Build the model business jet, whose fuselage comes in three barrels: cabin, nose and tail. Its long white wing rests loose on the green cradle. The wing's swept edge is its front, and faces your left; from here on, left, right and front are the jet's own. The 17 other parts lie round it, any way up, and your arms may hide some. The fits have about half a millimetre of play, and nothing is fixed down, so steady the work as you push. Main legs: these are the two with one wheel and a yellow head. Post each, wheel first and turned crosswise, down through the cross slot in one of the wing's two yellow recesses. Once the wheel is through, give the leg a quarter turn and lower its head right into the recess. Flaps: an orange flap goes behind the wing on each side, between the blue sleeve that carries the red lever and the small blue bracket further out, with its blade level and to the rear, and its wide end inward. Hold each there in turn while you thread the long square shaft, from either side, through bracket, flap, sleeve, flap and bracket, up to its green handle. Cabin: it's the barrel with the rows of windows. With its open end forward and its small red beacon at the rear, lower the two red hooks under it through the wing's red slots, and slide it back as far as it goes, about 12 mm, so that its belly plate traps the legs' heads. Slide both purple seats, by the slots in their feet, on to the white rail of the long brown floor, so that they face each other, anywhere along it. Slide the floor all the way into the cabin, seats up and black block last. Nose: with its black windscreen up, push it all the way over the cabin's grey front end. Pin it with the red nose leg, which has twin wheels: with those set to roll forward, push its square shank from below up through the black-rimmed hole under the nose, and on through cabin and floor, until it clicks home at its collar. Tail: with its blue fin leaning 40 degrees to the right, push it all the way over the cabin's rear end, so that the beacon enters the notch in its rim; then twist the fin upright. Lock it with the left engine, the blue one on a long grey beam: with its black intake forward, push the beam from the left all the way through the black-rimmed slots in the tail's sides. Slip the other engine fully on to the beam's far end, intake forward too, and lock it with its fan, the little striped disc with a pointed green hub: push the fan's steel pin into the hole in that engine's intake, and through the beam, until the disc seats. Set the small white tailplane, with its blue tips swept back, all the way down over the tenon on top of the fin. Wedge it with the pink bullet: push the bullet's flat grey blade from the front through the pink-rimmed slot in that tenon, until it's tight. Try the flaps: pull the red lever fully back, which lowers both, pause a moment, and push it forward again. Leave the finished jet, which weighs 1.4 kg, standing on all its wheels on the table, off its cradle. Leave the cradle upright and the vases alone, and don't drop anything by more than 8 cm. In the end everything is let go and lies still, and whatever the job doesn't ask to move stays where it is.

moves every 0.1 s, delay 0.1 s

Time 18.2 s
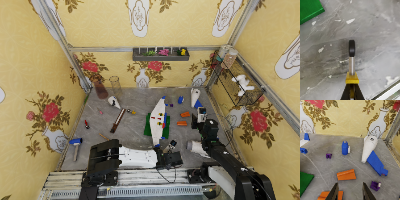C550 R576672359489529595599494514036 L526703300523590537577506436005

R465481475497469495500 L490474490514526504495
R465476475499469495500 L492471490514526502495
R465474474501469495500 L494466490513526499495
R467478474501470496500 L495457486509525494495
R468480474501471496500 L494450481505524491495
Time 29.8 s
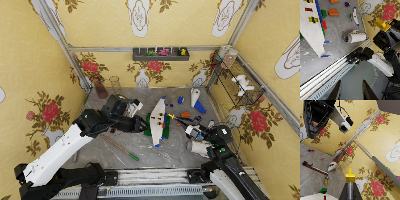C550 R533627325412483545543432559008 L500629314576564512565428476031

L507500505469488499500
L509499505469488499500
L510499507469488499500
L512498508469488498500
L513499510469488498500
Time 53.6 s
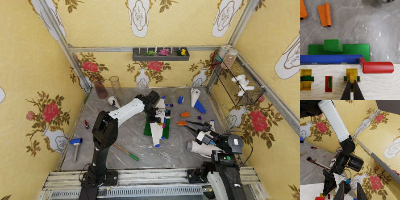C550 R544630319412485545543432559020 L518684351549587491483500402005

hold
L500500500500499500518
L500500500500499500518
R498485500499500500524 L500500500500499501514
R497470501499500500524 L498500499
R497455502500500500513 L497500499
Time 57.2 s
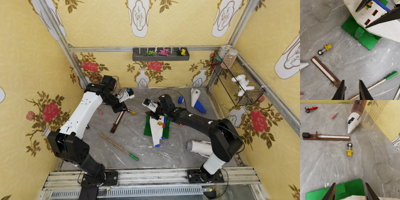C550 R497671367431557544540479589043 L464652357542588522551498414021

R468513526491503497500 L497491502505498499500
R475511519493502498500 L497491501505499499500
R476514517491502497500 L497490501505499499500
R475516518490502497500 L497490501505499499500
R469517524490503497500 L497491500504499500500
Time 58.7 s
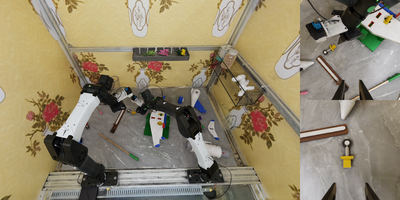C550 R478696385443577529546500589043 L464650357542587527552501415021

R490516500
R490515500
R490514500
R490514500
R490514500
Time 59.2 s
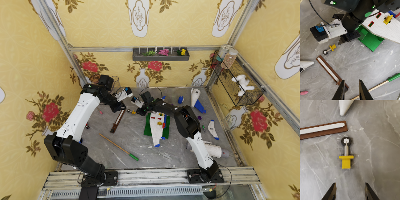C550 R478700386443577529546500589043 L464650357542587527552501415021

R491512499
R491509499
R491506499
R491505499
R491505499
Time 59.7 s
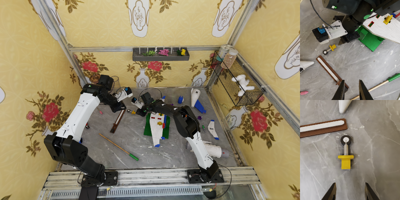C550 R478702386443577530546500589043 L464650357542587527552501415021

R491505499
R493505498
R496503499
hold
hold
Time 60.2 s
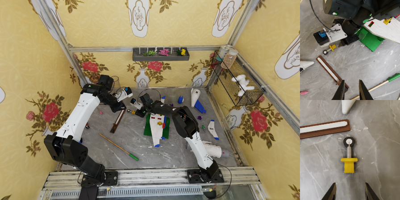C550 R476703385442576530545499589043 L464650357542587527552501415021

hold
hold
hold
R495506503
R490511504
R487514506
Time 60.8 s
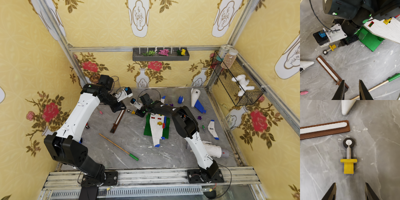C550 R475705385442576529545500589043 L464650357542587527552501415021

R485509506
R486498506
R487492507503500502500
R488491509503500502500
R489495509
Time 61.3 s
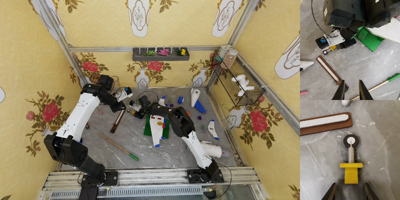C550 R472710386442577528545501589043 L464650357542587527552501415021

R490499507
R491501505
R492499504
R493498503
R495498502
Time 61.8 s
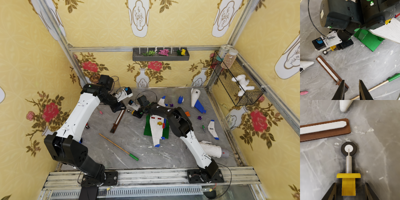C550 R470711388442576529545500590043 L464650357542587527552501415021

R496498501
R497498501
R497498501500500499464
R498498500500500499464
R499499499500500499481
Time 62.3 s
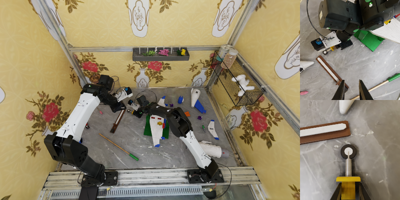C550 R469711389442576529545500589018 L464650357542587527552501415021

R500500499500500499490
R501499499500500499490
R501499499500500500490
hold
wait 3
R501488499 L488508504496496498513
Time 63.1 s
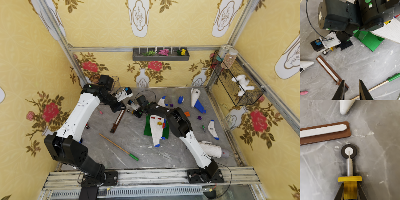C550 R469711388442576530545499589018 L464650357542587527552501415021

R501475499 L477516508493492496513
R501475499 L478516507493493496507
R496468499504495502490 L477520506491492495500
R491462500510489504490 L478520505491492494500
R490462500510489505490 L484515503493494494500
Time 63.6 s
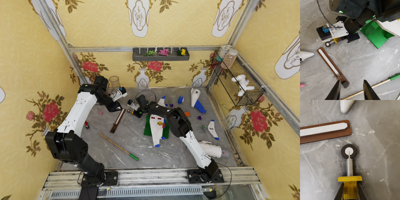C550 R469711388443577528543499590018 L454656361541588524561493421034

R486458500514485507490 L478518505492493493500
R482454500517483510490 L477519506491492493500
R483456501516485510490 L483515504492494493500
R481454500519483511490 L491510500495497495500
R480453500521481512490 L502502496498501496500
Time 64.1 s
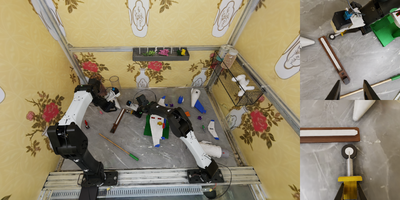C550 R467708387437573527530491595018 L443663364542588521570483431034

R479451498524479512490 L506498495499502496500
R478448498526478513490 L506498495499502497500
R479446497527478514490 L505498495499502497500
R479444496528477514490 L504498495499502497500
R480444495529478514490 L503499496
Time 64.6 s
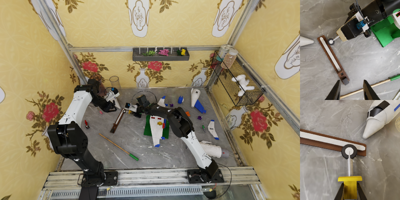C550 R462703385426563525510474596018 L444663363544587521569481430034

R481443494530478514490 L502499496
R483444493530479514490 L501500498
R485444492530479514490
R486443490531480514490
R487443489531480514490
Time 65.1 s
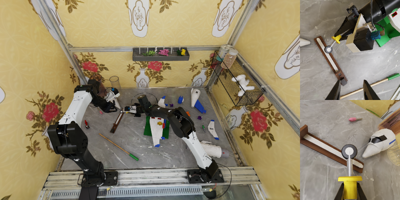C550 R459697382416549521492450587018 L445663363546587519568480429034

R488443488532481514490
R489443488532481514490
R491444486532482514490
R492445485532482514490
R494445484533483514490
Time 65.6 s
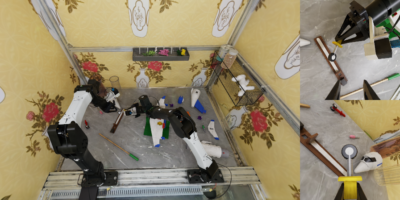C550 R456690378408536516483428567018 L445663363546587519568480429034

R495445483533483514490
R496447483532484514490
R497449484529486513490
R498452486526488512490
R499457489520491510490
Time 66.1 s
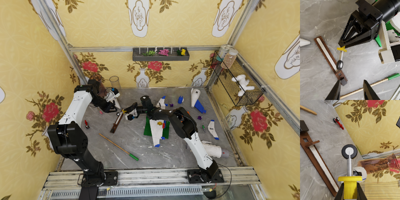C550 R455684374403524509482411542018 L445663363546587519568480429034

R499459490519492510490
R500461489518492509490
R501462488519492509490
R501461488519492509490
R501462490517493509490
